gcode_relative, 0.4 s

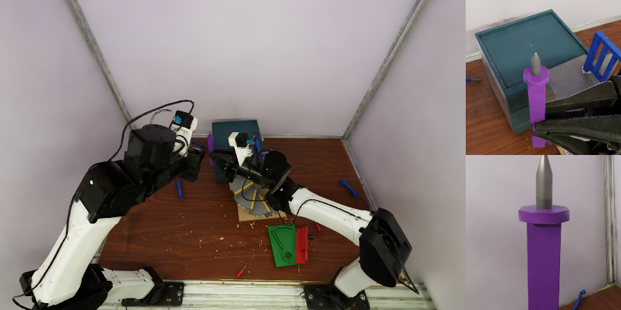R 320 100 366, 39 91 14, 92 -38 -14, 11. L 258 138 446, 81 -35 -48, -38 -92 4, 33. Camera -110 35 874, 64 1 -77, 2 -100 0

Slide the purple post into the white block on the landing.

T1 G91 G1 X-0.4 Y-0.1 Z0.8 A0.2 B-0.3 C-0.1 S0.0
T2 G91 G1 X21.6 Y-9.6 Z-3.6 A-0.8 B-1.4 C-0.6 S33.1
